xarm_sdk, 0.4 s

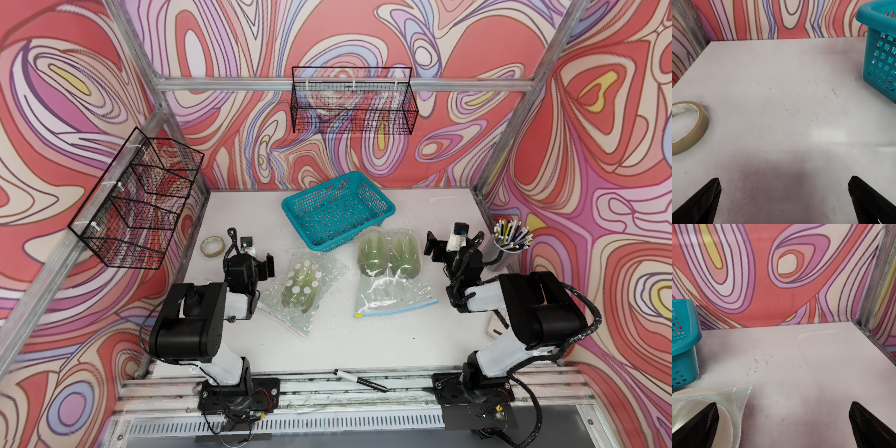R 406 -302 127, 99 -5 -16, -6 -100 -4, 90. L 377 318 61, 89 12 -44, 10 -99 -7, 90. Camera -141 67 862, 63 -2 -77, -3 -100 1
right.set_servo_cartesian([406.0, -301.7, 127.0, -167.0, -80.4, -16.2])
right.set_gripper_position(846)
left.set_servo_cartesian([376.8, 318.1, 60.8, -171.0, -63.6, -2.4])
left.set_gripper_position(850)

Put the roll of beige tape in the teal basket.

left.set_servo_cartesian([407.5, 365.1, 62.0, -176.6, -56.7, 14.9])
left.set_gripper_position(580)
